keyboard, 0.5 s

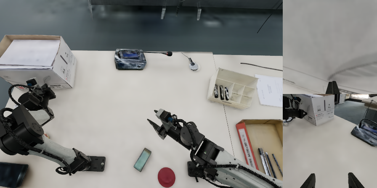R 51 614 149, -74 27 61, 63 0 77, 46. L -551 747 362, -27 31 91, 96 -2 29, 0. Camera 835, 0 92 38, 100 0 0

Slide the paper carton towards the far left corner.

R> x1 L> d6 r7 w13 i1 e1 j1
